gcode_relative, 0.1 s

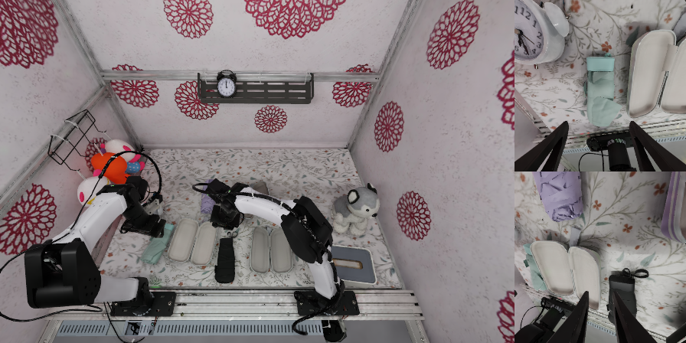R 248 68 84, 3 34 -94, -7 -94 -34, 32. L 213 318 104, -1 0 -100, -22 -98 0, 85. Camera -140 -68 862, 65 -1 -76, 0 -100 0

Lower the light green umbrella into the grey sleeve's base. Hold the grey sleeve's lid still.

T1 G91 G1 X-0.2 Y0.8 Z-2.4 A0.0 B0.0 C0.0 S30.6
T2 G91 G1 X-0.2 Y-0.2 Z-3.0 A0.0 B0.0 C0.0 S83.8
